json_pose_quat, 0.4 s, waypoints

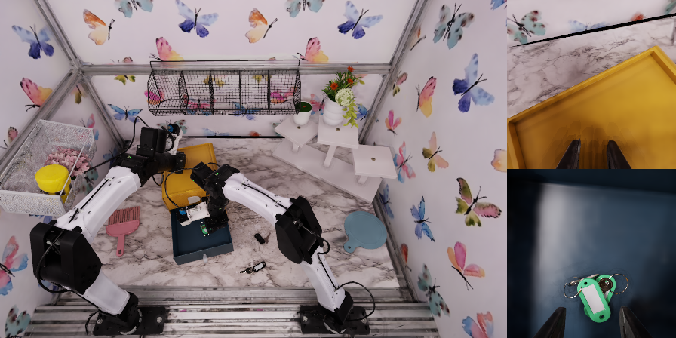R 262 83 119, -13 31 -94, 94 35 -2, 45. L 448 186 237, 70 -18 -69, -25 -97 -1, 21. Camera -117 -62 893, 62 0 -78, 0 -100 0
{"right": {"position": [0.262, 0.083, 0.119], "rotation": [0.144, -0.563, -0.809, -0.090], "gripper": 0.045}, "left": {"position": [0.448, 0.186, 0.237], "rotation": [0.047, 0.913, -0.119, 0.388], "gripper": 0.021}}

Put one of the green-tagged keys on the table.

{"right": {"position": [0.265, 0.082, 0.100], "rotation": [0.145, -0.557, -0.812, -0.092]}, "left": {"position": [0.436, 0.191, 0.210], "rotation": [0.043, 0.930, -0.121, 0.344], "gripper": 0.020}}
